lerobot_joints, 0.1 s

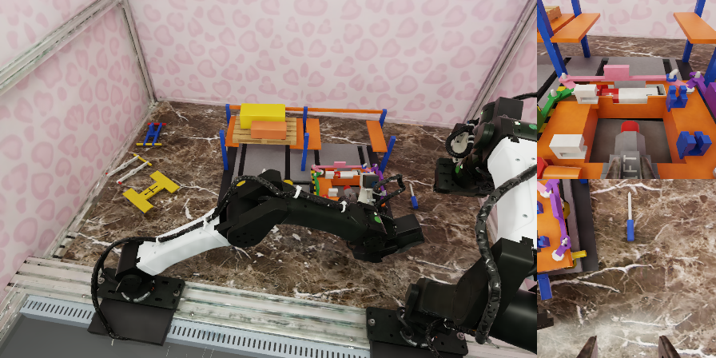R joints -13 62 65 -67 -6 -12, 239 -347 209, 41 -1 -91, -1 -100 1, 42. L joints -75 149 123 -40 -74 -66, 291 -174 84, 95 15 -27, 15 -99 -1, 14. Camera -278 -32 746, 67 10 -74, 15 -99 0
{"right_j1.pos": -13.4, "right_j2.pos": 61.9, "right_j3.pos": 64.7, "right_j4.pos": -66.9, "right_j5.pos": -5.6, "right_j6.pos": -12.4, "right_grip.pos": 43, "left_j1.pos": -75.2, "left_j2.pos": 148.7, "left_j3.pos": 123.3, "left_j4.pos": -39.5, "left_j5.pos": -73.9, "left_j6.pos": -66.2, "left_grip.pos": 15}

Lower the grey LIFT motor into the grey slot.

{"right_j1.pos": -13.4, "right_j2.pos": 61.9, "right_j3.pos": 64.7, "right_j4.pos": -66.9, "right_j5.pos": -5.6, "right_j6.pos": -12.4, "right_grip.pos": 44, "left_j1.pos": -75.2, "left_j2.pos": 147.2, "left_j3.pos": 123.5, "left_j4.pos": -39.9, "left_j5.pos": -75.4, "left_j6.pos": -65.9, "left_grip.pos": 0}
